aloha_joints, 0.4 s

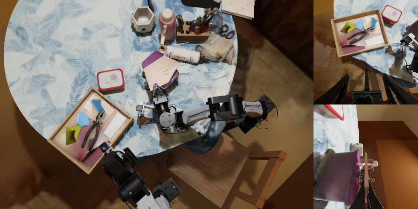R joints 57 131 72 58 82 -89, 397 -9 129, 91 -42 -1, 1 0 100, 5. L joints 1 65 80 -74 1 1, 254 310 264, 50 -1 -87, -2 -100 0, 73. Camera 148 192 1387, 14 -12 -98, -65 -76 -1
[0.014, 1.138, 1.388, -1.298, 0.015, 0.024, 0.77, 0.994, 2.294, 1.253, 1.010, 1.428, -1.550, 0.06]

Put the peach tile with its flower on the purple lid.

[0.014, 1.138, 1.388, -1.298, 0.015, 0.024, 0.77, 0.976, 2.349, 1.310, 1.041, 1.422, -1.565, 0.00]
